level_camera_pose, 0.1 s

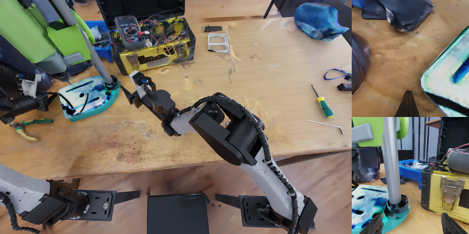R -179 454 363, -73 -11 68, 68 0 73, 72. L -533 534 361, 22 60 77, 96 -1 -27, 0. Camera 557, -1 90 43, 100 1 0
R455614341427489568568500573072 L367633340522560577596499473000

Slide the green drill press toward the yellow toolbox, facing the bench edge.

R455614341427489568568500573071 L372634338523560577596498473000
